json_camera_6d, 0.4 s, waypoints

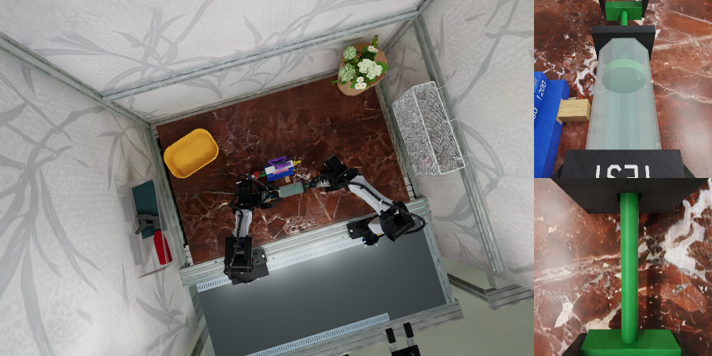R 268 16 1338, -29 12 95, -26 -97 5, 56. L 47 74 1322, 84 -20 51, 26 97 -5, 64. Camera 1378, 0 -5 -100
{"right": {"position": [0.268, 0.016, 1.338], "rotation": [-0.922, 0.229, -0.311, -0.256, -0.965, 0.049], "gripper": 0.056}, "left": {"position": [0.047, 0.074, 1.322], "rotation": [0.482, -0.174, -0.859, 0.256, 0.965, -0.051], "gripper": 0.064}}

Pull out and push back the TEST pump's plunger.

{"right": {"position": [0.223, 0.026, 1.338], "rotation": [-0.932, 0.227, -0.281, -0.248, -0.968, 0.038], "gripper": 0.044}, "left": {"position": [0.048, 0.072, 1.321], "rotation": [0.485, -0.175, -0.857, 0.260, 0.964, -0.050], "gripper": 0.052}}
